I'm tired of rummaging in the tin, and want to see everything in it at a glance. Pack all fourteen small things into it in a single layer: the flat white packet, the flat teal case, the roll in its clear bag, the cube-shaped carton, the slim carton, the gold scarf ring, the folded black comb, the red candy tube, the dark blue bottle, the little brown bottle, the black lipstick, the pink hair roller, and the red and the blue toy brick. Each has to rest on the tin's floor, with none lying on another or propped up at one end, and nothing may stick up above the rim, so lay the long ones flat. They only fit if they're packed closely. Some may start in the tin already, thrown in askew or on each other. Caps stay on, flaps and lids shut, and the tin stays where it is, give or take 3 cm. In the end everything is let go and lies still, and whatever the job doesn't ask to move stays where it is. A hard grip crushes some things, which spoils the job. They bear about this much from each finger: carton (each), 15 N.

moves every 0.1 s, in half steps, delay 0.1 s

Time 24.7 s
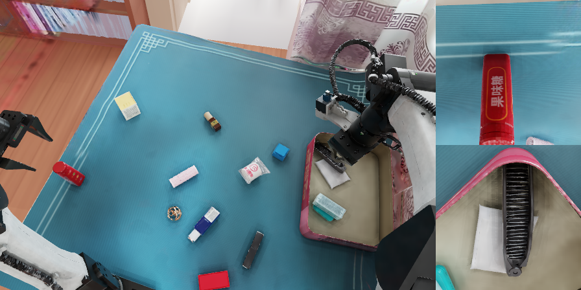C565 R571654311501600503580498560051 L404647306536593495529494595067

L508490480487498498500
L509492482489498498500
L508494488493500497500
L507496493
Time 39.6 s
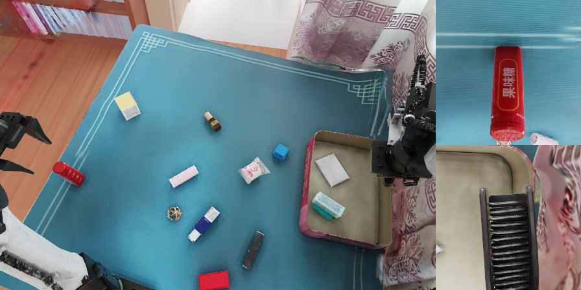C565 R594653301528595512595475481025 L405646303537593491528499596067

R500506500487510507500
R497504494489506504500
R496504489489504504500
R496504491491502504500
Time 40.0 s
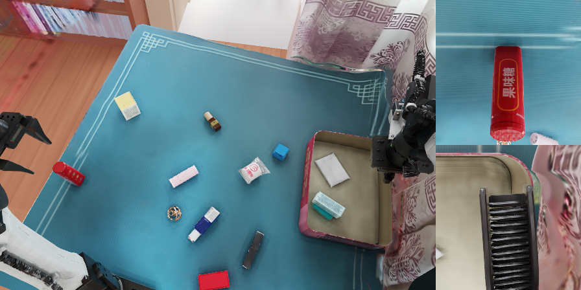C565 R594653302526596508595476478025 L405646303537593491528499596067

R497504494492502501500
R497504494492502501500
R501524504498502500500
R502540512504500499500
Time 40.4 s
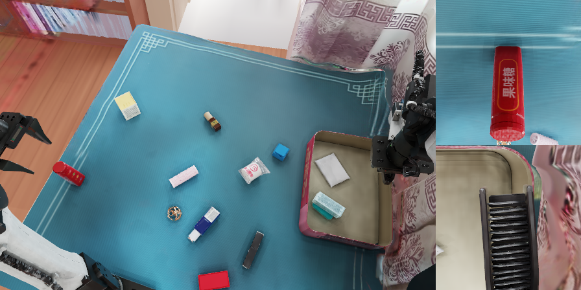C565 R594653302526596506595476478025 L405646303537593491528499596067

R503560516
R503574514
R503564516
R503554514502500500500
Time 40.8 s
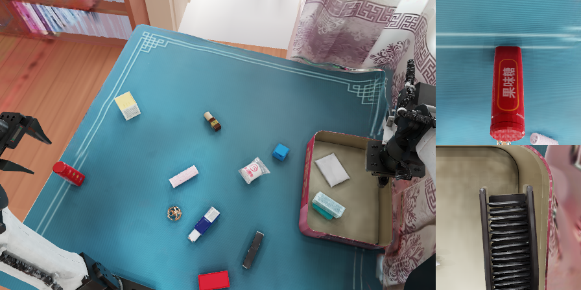C565 R594660301525597504595476478025 L405646303537593491528499596067

R503544514
R500542510502500500500
R499540504
R499530504
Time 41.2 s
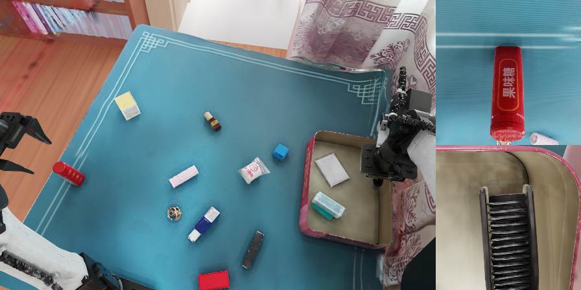C565 R594666302525597504595476478025 L405646303537593491528499596067

R498522502
R499516504
R499516504
R498516502
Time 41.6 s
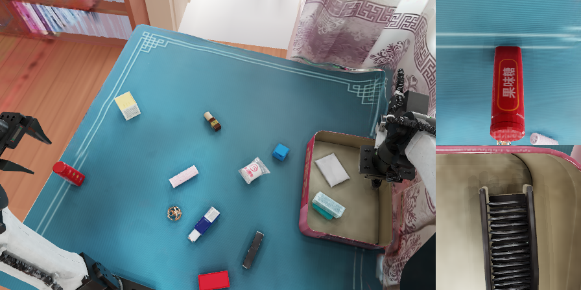C565 R594667303525597504595476478025 L405646303537593491528499596067

R498516502
R499520504
R500520508
R500518510
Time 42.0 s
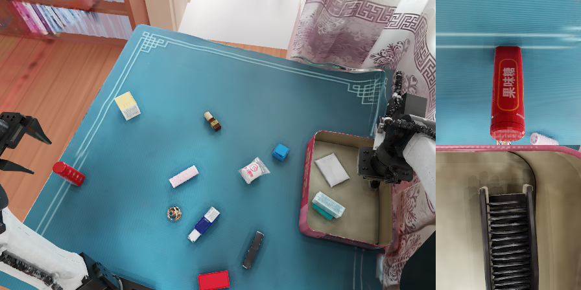C565 R594669303525597504595476478025 L405646303537593491528499596067

R499518506
R498516502
R498516500
R498512500
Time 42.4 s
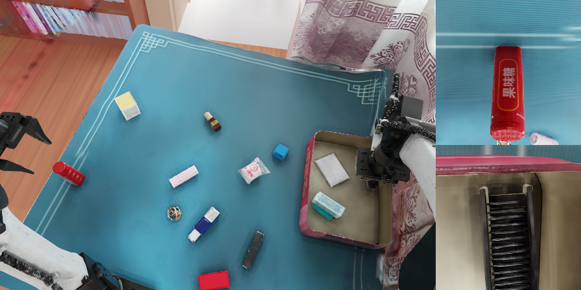C565 R594672303525597504595476478025 L405646303537593491528499596067

R498508500
R498508498
R496508499
R496508499
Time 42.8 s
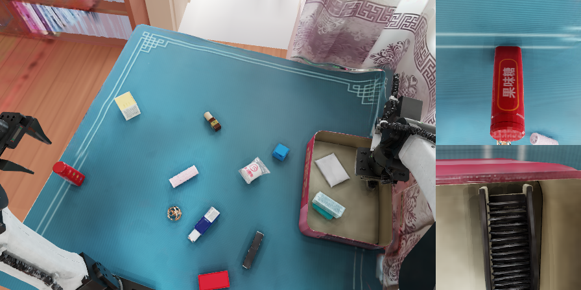C565 R595672304526596505594476477025 L405646303537593491528499596067

R495506497
R497506496
R497506496
R497506496
R497506496
R499506496
R499506496
R499506496
R497506496
R497506496
R497504496
R499504496
R499504496
R497504496
R497504496
R497504496
R499504496
R497504496
R498502498
hold
R498502498498500500514
R498502498498500500508
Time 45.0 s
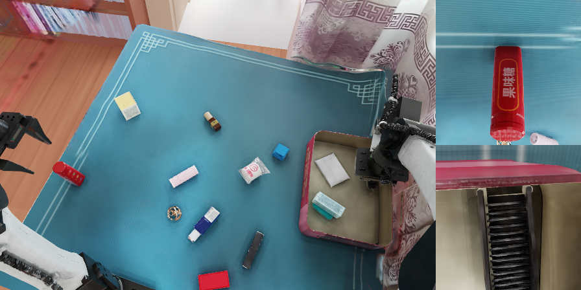C565 R595673303526596505594476477029 L405646303537593491528499596067

R500496500
R500490502
R500490502
R500490502
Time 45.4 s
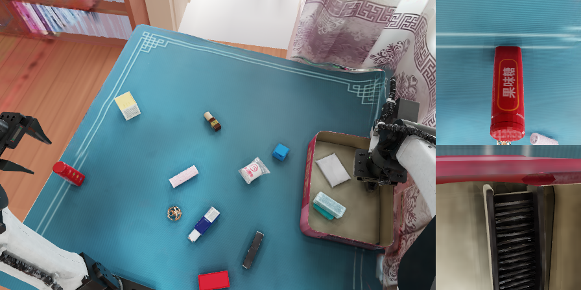C565 R594674303526597504594476477033 L405646303537593491528499596067

R500490502
R500470502
R500450502
R492420501501496504500
R485392509505494505500
R470376522512480510512
R452372525515468515512
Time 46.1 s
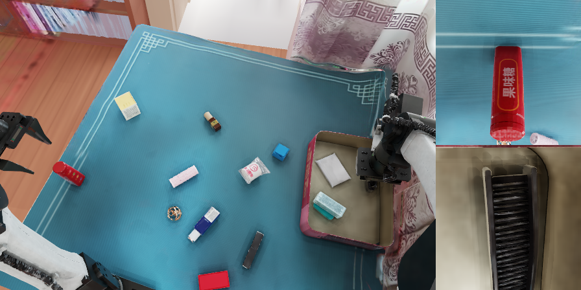C565 R594669302524597500595477479036 L405646303537593491528499596067

R438384518514456520516
R433396513512450522510
R435414510514448522515
R438424514518446521511
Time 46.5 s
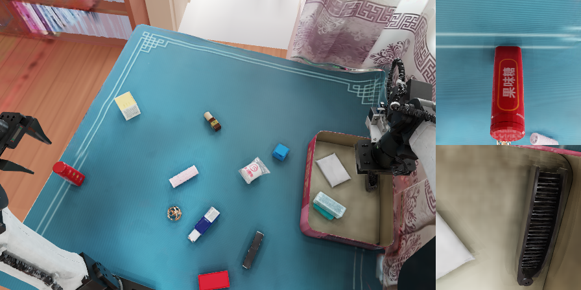C565 R587660303515599503599486496056 L405646303537593491528499596067

R439428520522446520515
R441430521526446517511
R452438517523458514505
R456446514523462512500
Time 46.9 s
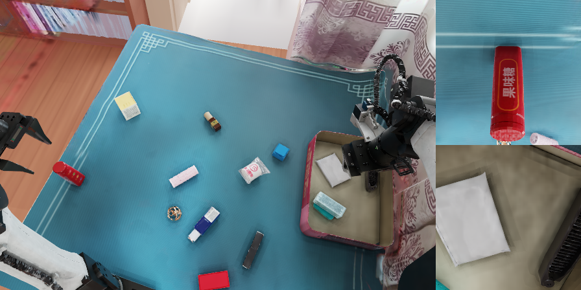C565 R581657304504600508598495517074 L405646303537593491528499596067

R460454514522466510500
R462456515522468508500
R469458518522474506512
R475460521523478504512
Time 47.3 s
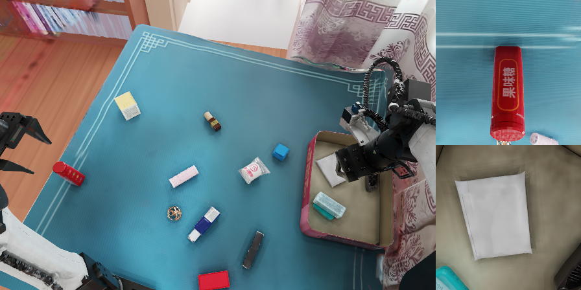C565 R577658303497600508595500530077 L405646303537593491528499596067

R481464520523482504506
R483464519523484502500
R486458523523488502500
R487452527525490501500
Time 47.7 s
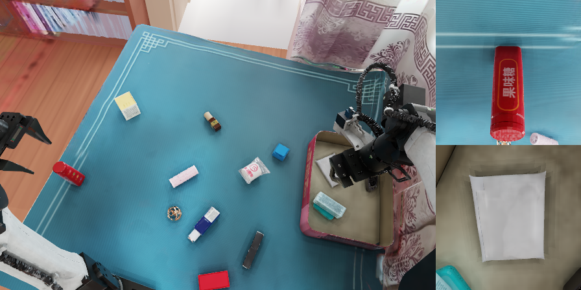C565 R575660302495600507593502536085 L405646303537593491528499596067

R487448529525492501500
R489448527523492502500
R488448525523494502500
R488448525523494502500
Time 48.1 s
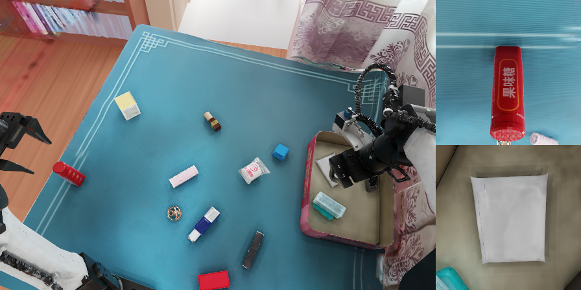C565 R575660302495600508593502537085 L405646303537593491528499596067

R490454522520494500500
R493468518514496499500
R498488509506498501500
R501502504
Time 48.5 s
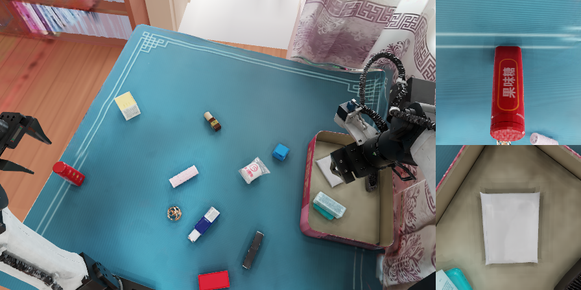C565 R573654305494598517592499539085 L405646303537593491528499596067

R502502502
R502504502
R504504501
R504504501
R502504502
R502502500
R502504500
R502502500
R502502502
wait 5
R504520509504500497500
R507538517507498497500
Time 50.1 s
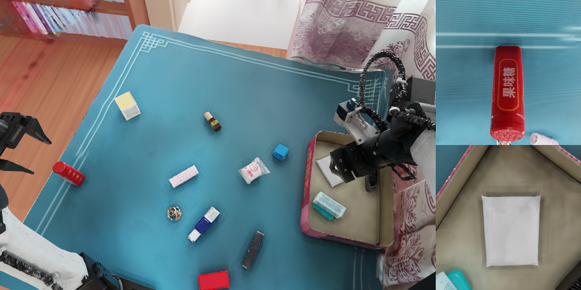C565 R573654305494598518592499540085 L405646303537593491528499596067

R507562515506498499500
R505582503
R502570498
R499558492496498501500
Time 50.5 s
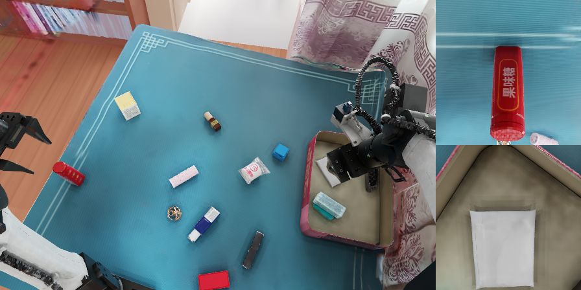C565 R574661307494598520592497540085 L405646303537593491528499596067

R498546490
R497546484494498501500
R497542482492498501500
R497532486494498501500
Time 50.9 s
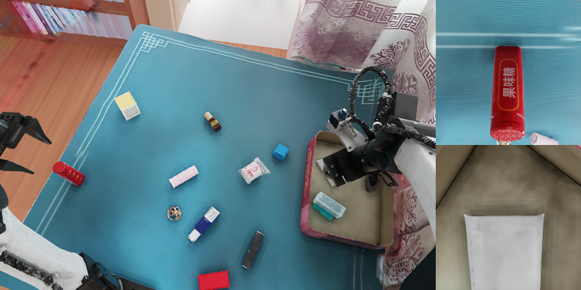C565 R574666307494598520592497540085 L405646303537593491528499596067

R497524486
R497520486
R497520484
R497520484
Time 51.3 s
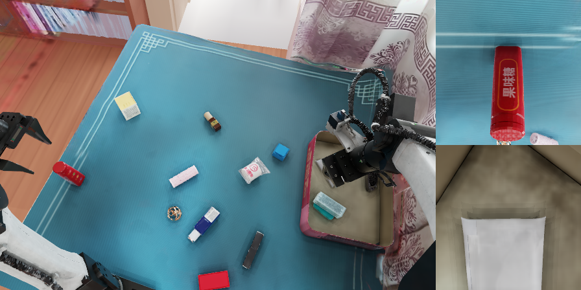C565 R574667307494598520592497540085 L405646303537593491528499596067

R497516486
R499516496
R500518502502500500500
R503520504
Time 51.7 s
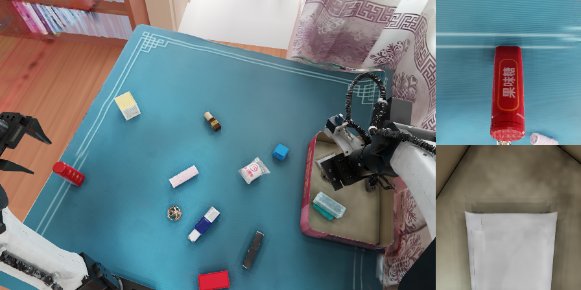C565 R573669306494598518591498541085 L405646303537593491528499596067

R500520502
R500518502
R500518498498500500500
R499514496
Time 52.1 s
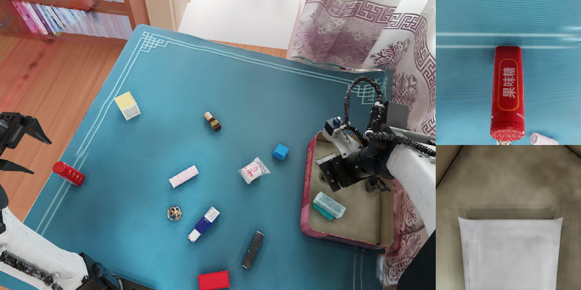C565 R573672306494598519591498541085 L405646303537593491528499596067

R500510498
R500504500
hold
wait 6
R500500500500500500460
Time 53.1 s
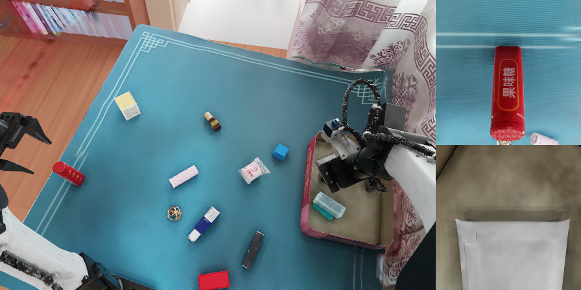C565 R573674306493598518591499541085 L405646303537593491528499596067

R500500500500500500460
R500500500500500500479
hold
hold
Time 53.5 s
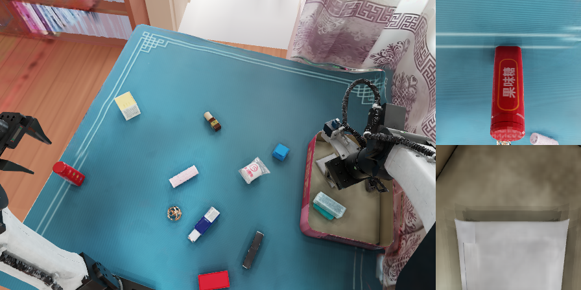C565 R573674306493598518591499541049 L405646303537593491528499596067

hold
R500500500500500500506
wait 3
R500480498
R500458498
R499428494498500500500
R499396492
R499358494502502498500
R499332494507504497500
R483356465506514497500
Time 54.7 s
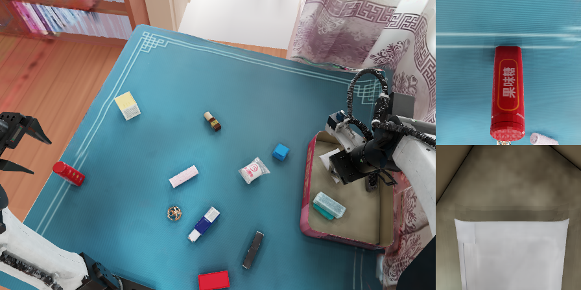C565 R574664307493598517591499541049 L405646303537593491528499596067

R467396431502524498500
R455436403494532499500
R462466420491526498500
R465478425493530497500
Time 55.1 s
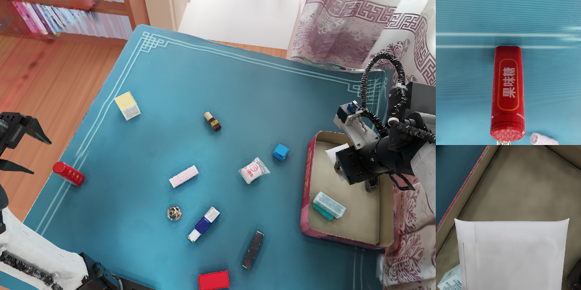C565 R569650300494598520594498534049 L405646303537593491528499596067

R468480427497534496500
R462480416499538496500
R473470442505532495500
R475472446505532495500
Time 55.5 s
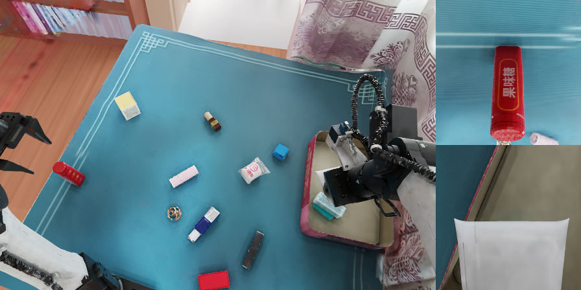C565 R562651288496599515598501522049 L405646303537593491528499596067

R474480440505536493500
R465488423503538493500
R475482442505532493500
R477482445507536495500
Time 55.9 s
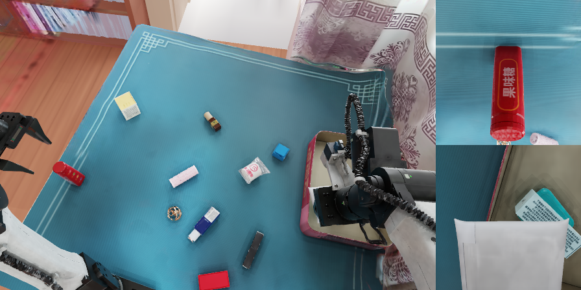C565 R555651277498599514600500510049 L405646303537593491528499596067

R478488437507538493500
R469494420505540493500
R479488443507534493500
R481490445507538495500
